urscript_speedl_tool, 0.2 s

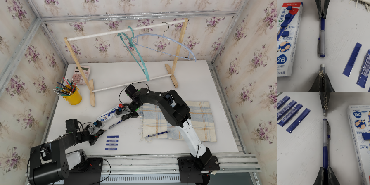R -117 908 390, -60 69 -40, -56 0 83, 8. L -238 908 309, 65 64 42, 55 -1 -83, 5. Camera 923, -2 84 54, 100 2 0

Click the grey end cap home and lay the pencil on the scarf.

speedl(in_tool([0.000, 0.000, 0.000, 0.00, 0.00, 0.00]), a=5) # right
rq_move(255) # right
speedl(in_tool([0.036, -0.010, -0.021, 0.02, -0.67, 0.05]), a=5) # left
rq_move(255) # left
